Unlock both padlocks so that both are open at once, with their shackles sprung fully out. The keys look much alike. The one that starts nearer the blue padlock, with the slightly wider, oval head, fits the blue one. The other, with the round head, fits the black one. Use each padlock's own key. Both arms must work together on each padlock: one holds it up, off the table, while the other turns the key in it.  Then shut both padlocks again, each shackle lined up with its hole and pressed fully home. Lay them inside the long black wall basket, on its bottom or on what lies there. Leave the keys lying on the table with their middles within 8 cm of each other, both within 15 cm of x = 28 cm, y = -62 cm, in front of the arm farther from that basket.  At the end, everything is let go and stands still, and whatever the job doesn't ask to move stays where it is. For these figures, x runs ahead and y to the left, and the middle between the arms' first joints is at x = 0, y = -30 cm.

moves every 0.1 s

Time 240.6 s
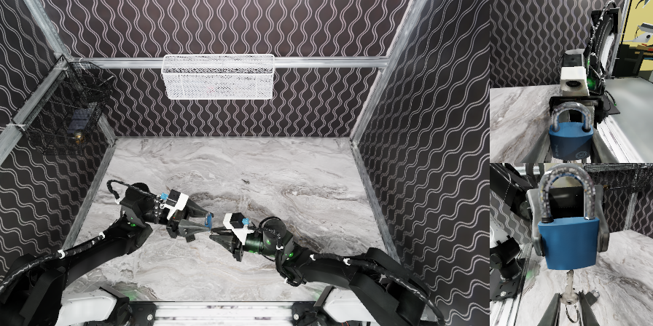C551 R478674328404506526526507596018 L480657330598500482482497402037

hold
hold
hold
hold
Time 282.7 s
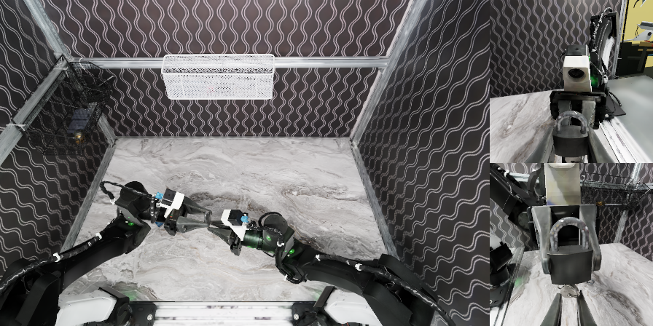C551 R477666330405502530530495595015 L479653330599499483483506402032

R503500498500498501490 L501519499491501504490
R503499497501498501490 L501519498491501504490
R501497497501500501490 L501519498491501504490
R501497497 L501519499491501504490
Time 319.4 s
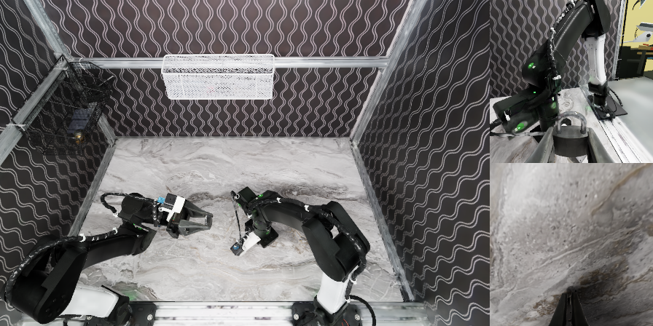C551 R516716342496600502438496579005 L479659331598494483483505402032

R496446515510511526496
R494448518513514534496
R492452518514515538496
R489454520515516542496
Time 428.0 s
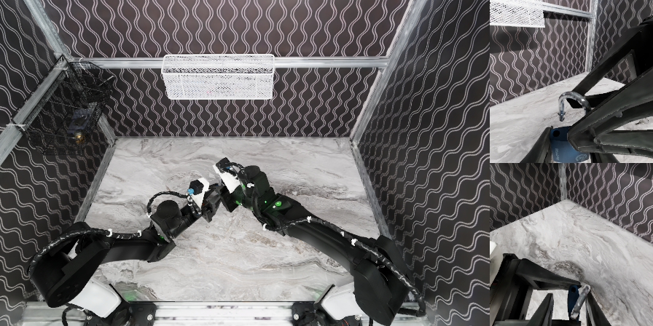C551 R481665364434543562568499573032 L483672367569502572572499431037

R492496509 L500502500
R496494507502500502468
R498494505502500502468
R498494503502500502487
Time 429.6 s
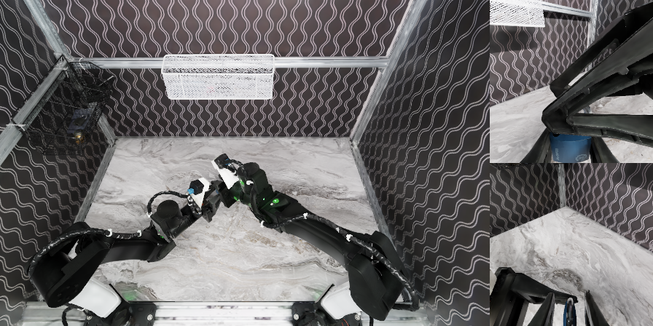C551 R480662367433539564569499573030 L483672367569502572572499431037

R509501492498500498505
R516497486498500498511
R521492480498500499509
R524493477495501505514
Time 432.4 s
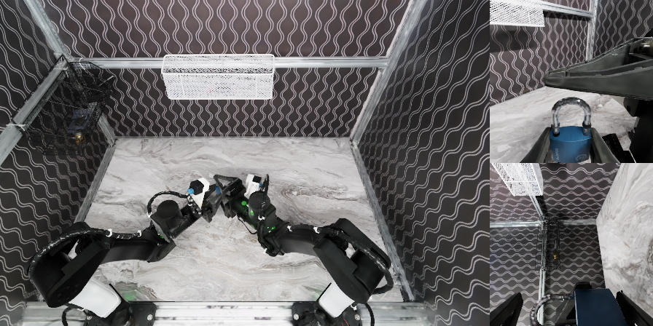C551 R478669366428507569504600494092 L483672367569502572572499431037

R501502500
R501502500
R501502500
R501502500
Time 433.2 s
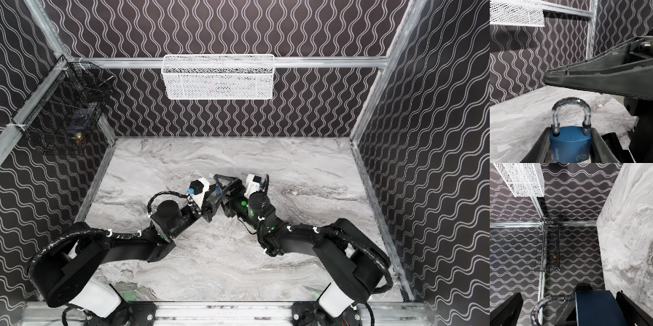C551 R479669366429507570505600495092 L483672367569502572572499431037

R500502499
R500502499
R500502499
R501502500
R501502500
R501502500
R501502500
R501502500
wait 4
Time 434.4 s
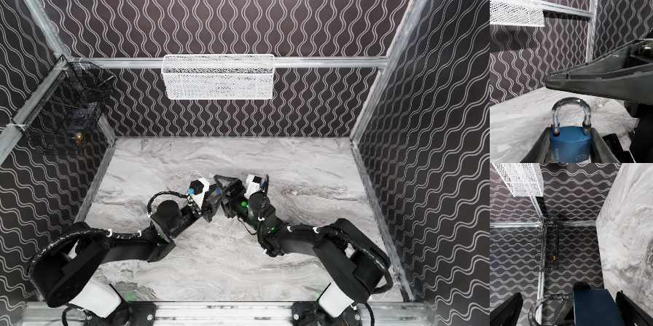C551 R479669366429507570505600495092 L483672367569502572572499431037

R499501500500500500460
R499501499500500500460
R500501500500500500476
R500497501501500501489 L500503500
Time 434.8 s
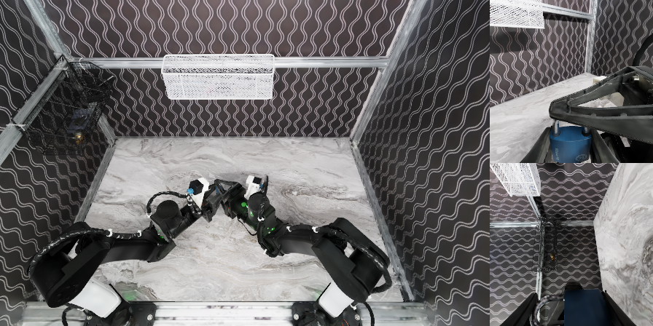C551 R479671366429508570506600494062 L483671367569501572572498431037

R500498500501500501489 L500503500
R499498500501500501489 L500503500
R499499500 L499503500
R500499500 L499503500
R500499500501500501533 L499502500
R500498500501500501533 L500503500
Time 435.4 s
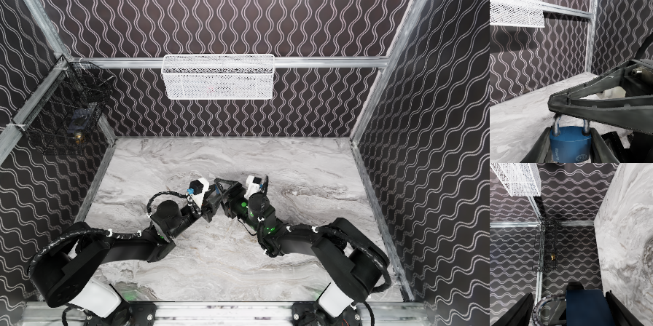C551 R479671366429508570505600495082 L483672367569502572572498431037

R500498500501500501522
R500499500 L500498500
R504500496 L500496501
R508501492 L500496501
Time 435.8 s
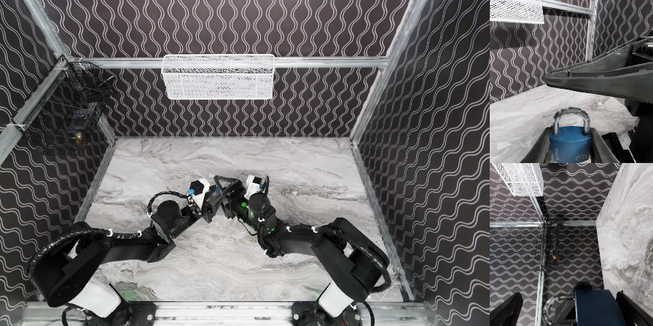C551 R479671365429507570505600495093 L483673367569503572572498431037

R515499486 L500496501
R519491481 L500496500
R521484480 L500496500
R519486480 L500496500
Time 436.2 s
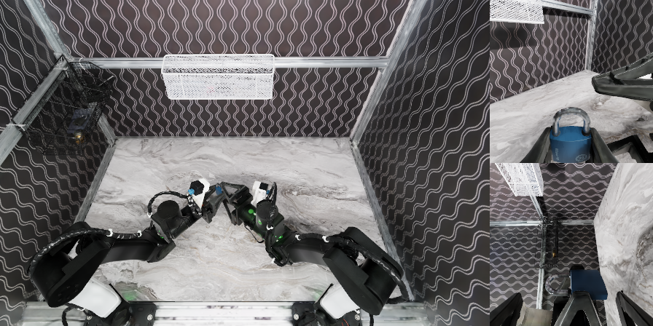C551 R484670360428506570505600496093 L483673367569503572572498431037

R515493485 L500496500
R510498488 L500496500
R505501493 L500496501
R503502496 L500496500
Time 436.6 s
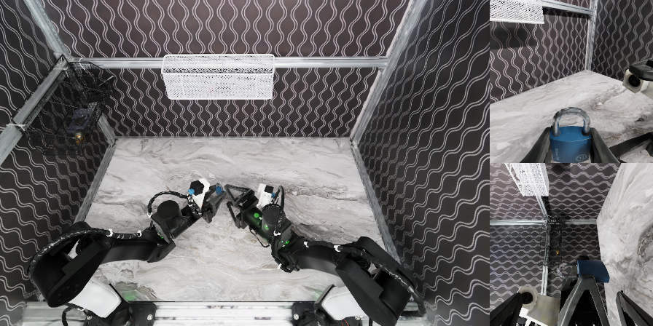C551 R487669357428505570504600497093 L483673367569503572572498431037

R502502497 L500496500
R501501498 L500497500
R501501498 L500497500
R501500498 L500497500
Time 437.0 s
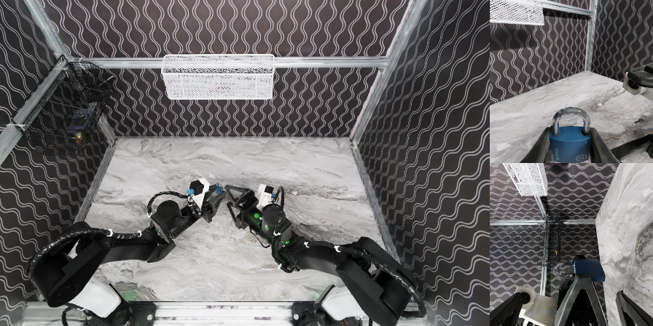C551 R488669356428506570504600496093 L483673367569503572572498431037

R501500498
hold
hold
hold
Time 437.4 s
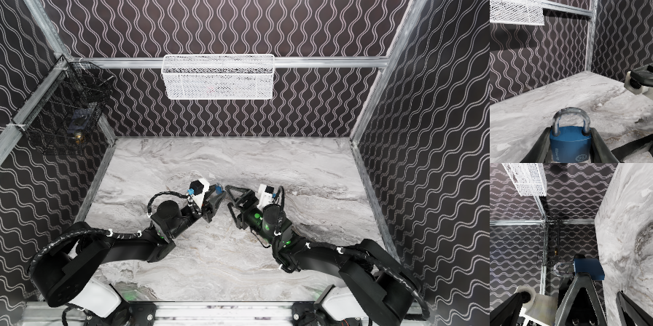C551 R488669356428507570505600495093 L483673367569502572572498431037

hold
hold
hold
L487493502499495501490
L475486504498490501490
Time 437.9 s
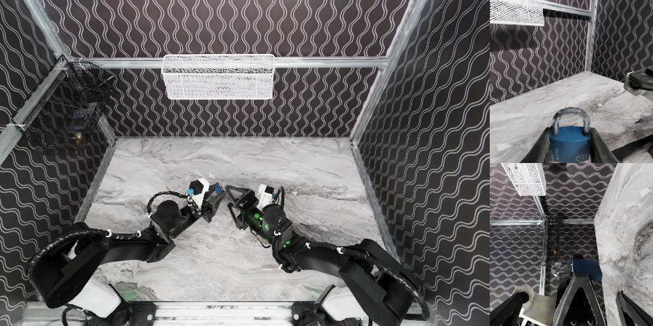C551 R488669356428507569505600495093 L483672367569502572572499431037

L456477506496483502490
L440478509493477504490
L428485511489472506490
L424492512485470508490
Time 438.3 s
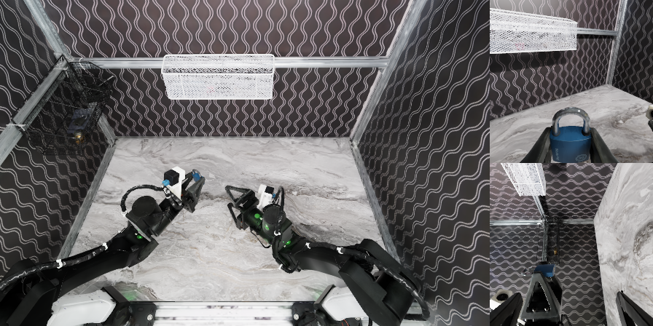C551 R488669356428507569505600495093 L464655369551497586586498449037

L424494514481470508490
L425488515480470508490
L427482513479472506490
L429481510477473505490
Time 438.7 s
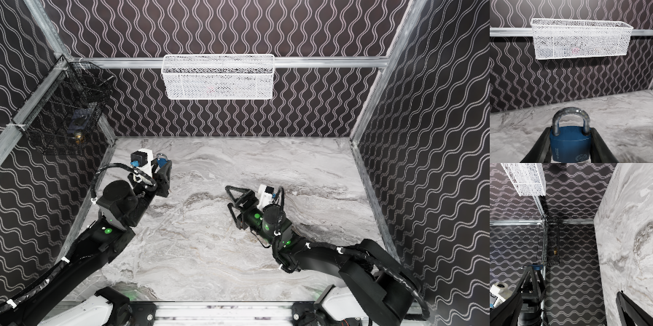C551 R488669356428507569505600495093 L440641374522507597598498478037

L432481508474475504490
L434479506472477502490
L436480506472478501490
L438486507470479500490
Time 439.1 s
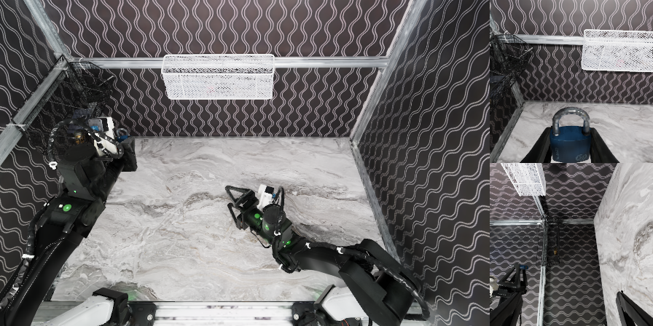C551 R488669356428507569505600495093 L418622377496520598600498504037

L441495507471481499490
L443499507472482498490
L446505506475484496490
L449506508477486495490
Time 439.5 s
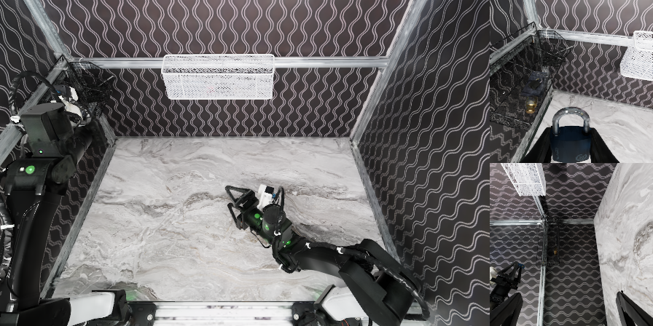C551 R488669356428507569505600495093 L397611382476535590597500526037

L455509507480488494490
L462510507483490494490
L475514504485493494490
L483515502487495495490
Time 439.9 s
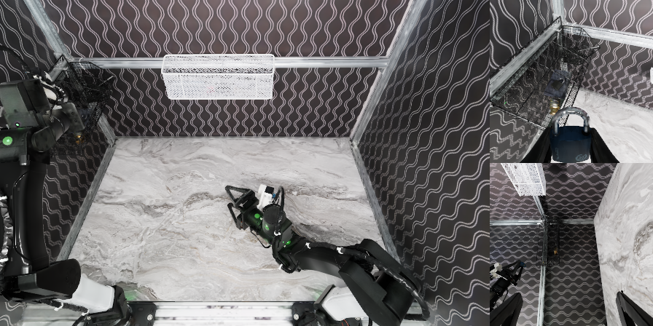C551 R488669356428507569505600495093 L384608385467544583593500537037

L492517499490497495490
L496518498491498496490
L499517498493499496490
L499514500494499496490
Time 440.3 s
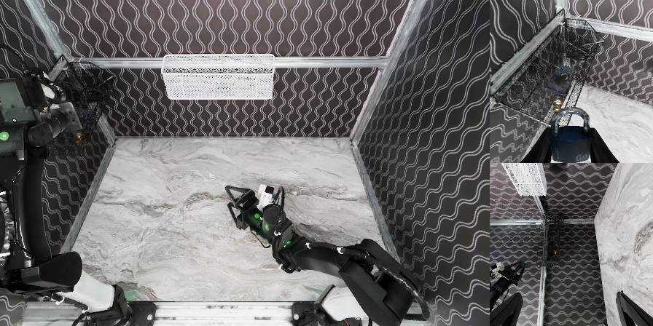C551 R488669356428507569505600495093 L383609385466548581592501538037

L499513501495499497490
L499512501496499497490
L499512501496499497490
L499509501497500498490
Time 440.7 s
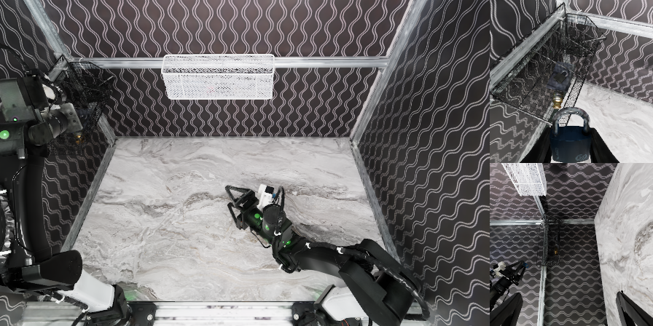C551 R488669356428507569505600495093 L383611384466551579592500539037

L500507501
L500503501
hold
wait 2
L492505506497501503490
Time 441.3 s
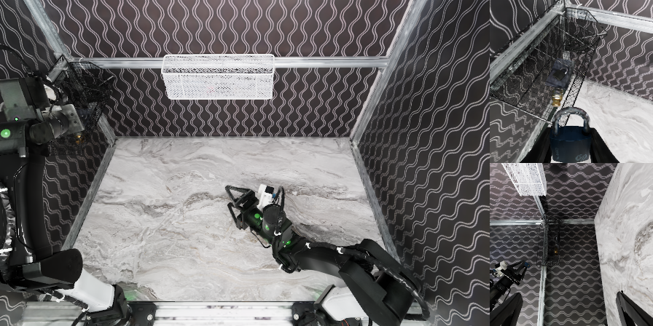C551 R488669356428507569505600495093 L383612385467553578592500539037

L484510513494502507490
L473519523490504512490
L467524529486506516490
L464525531485508518490
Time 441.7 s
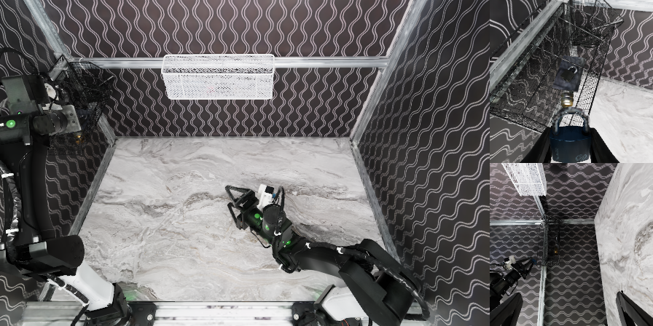C551 R488669356428507569505600495093 L374620392464558573592512537037

L464522532486509519490
L467521528486510518490
L469519526487510518490
L472518524489508516490
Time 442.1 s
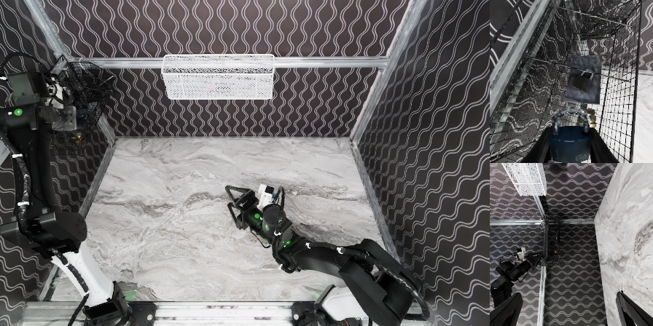C551 R488669356428507569505600495093 L363629402460563567591530527037

L474519521490506514490
L477517520492505512490
L477514520495504511490
L478511519498502509490
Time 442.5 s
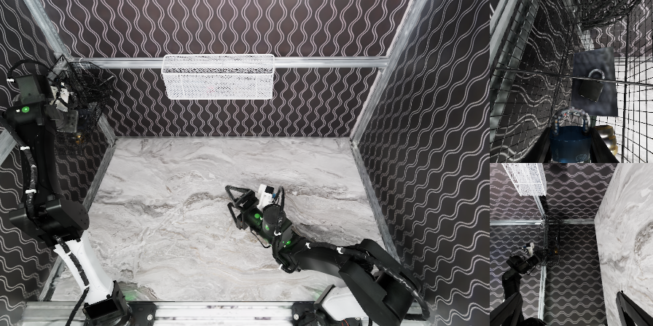C551 R488669356428507569505600495093 L356637409458566563590539519037

L478507519500501508490
L481503521504501506490
L484500522506501505490
L489500522508500503490
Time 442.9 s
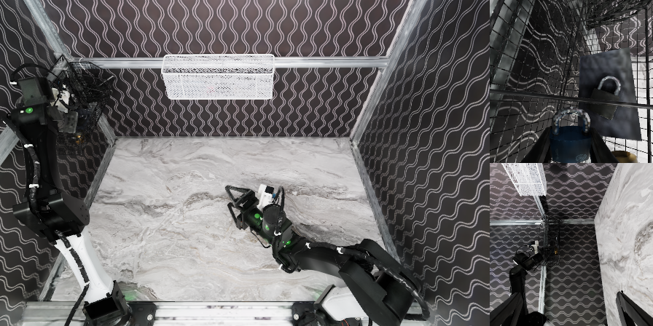C551 R488669356428507569505600495093 L351641413457565563589542518037

L494501524509500501490
L496507523508499499490
L497511521508498497490
L498511517506498497490
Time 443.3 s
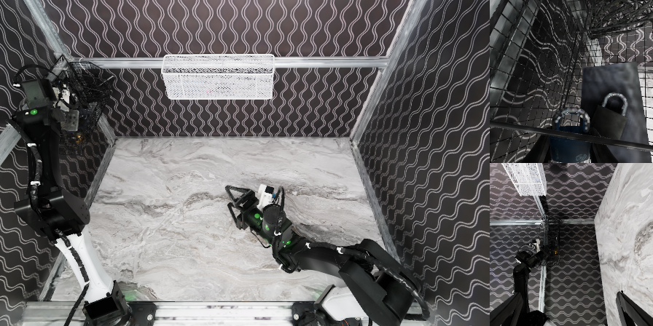C551 R488669356428507569505600495093 L349644418456561566589540522037

L499508513506498497490
L500500510506499499490
L501499508504500499490
L502498504
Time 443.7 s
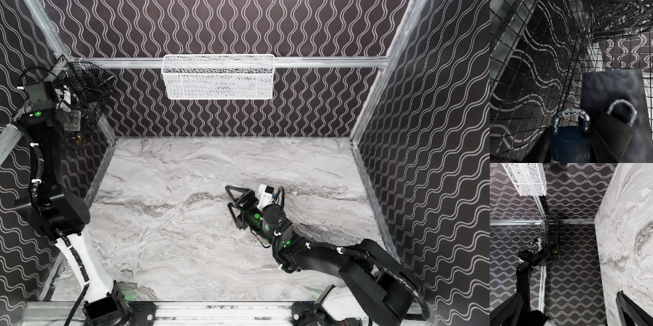C551 R488669356428507569505600495093 L349645420456559567589538525037

L503499502
L503499502
L503499502
L502499502
L502499502
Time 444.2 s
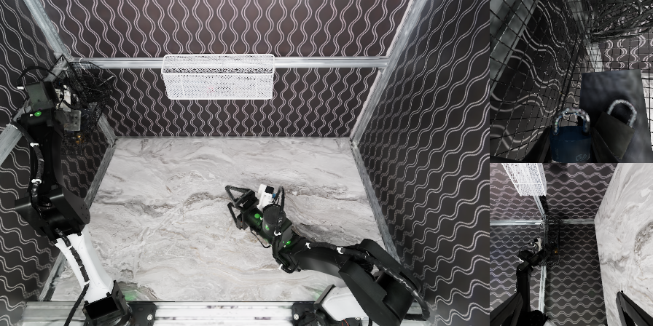C551 R488669356428507569505600495093 L349645421456559568589538525037

L501499502
L501499501
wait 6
L500499501501500501514
L500499501501500501513
L499499500501499500513
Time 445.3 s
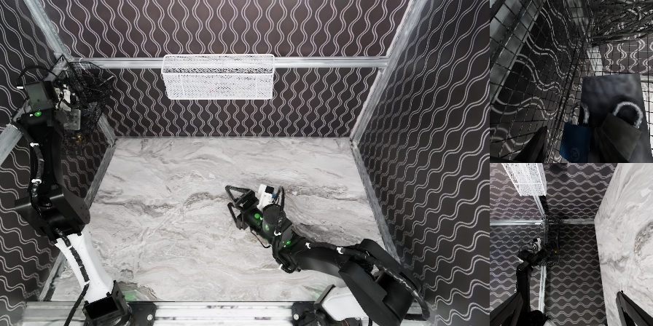C551 R488669356428507569505600495093 L349644421456558569589538525049

L499502498
L500504497
L501504498
L500504498
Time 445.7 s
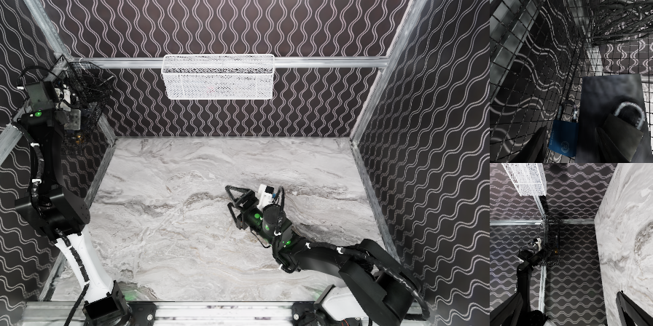C551 R488669356428507569505600495093 L349644421456558569589537526050

L500501497
L500501497
L501501498
L501498496498501501500
L502494494497502503500
L502490488495503504500
L502485483493503506500
